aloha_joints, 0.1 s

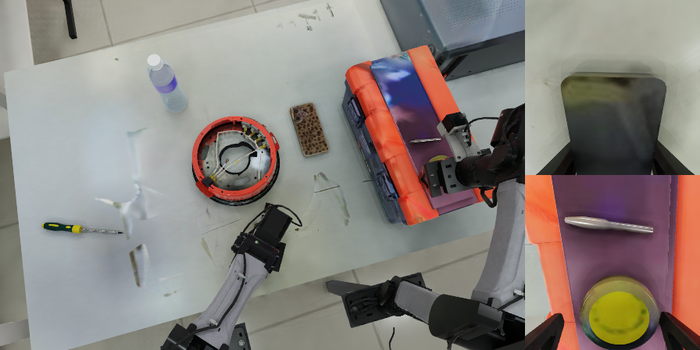R joints -36 83 86 -81 -8 -34, 242 -372 209, 23 1 -97, -2 -100 -2, 91. L joints -45 92 50 -42 0 -15, 197 42 14, 7 -5 -100, -50 -87 1, 64. Camera 153 49 949, 24 -7 -97, -26 -97 0
[-0.784, 1.608, 0.866, -0.731, -0.003, -0.265, 0.70, -0.631, 1.452, 1.496, -1.417, -0.141, -0.591, 0.99]

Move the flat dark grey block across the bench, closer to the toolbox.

[-0.785, 1.617, 0.874, -0.688, -0.024, -0.264, 0.26, -0.634, 1.461, 1.484, -1.378, -0.133, -0.596, 1.00]
